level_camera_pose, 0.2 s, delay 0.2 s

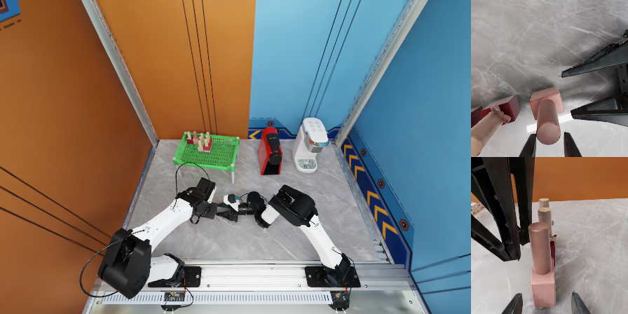R -83 863 394, -99 10 2, 3 3 100, 41. L -123 822 369, 13 94 30, 96 -5 -28, 23. Camera 892, 0 77 64, 100 1 0
R479716348401510502503503600041 L469705342513594530596495472023

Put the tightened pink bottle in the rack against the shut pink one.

R482713349400509501501502600042 L471704350514576563597500477022
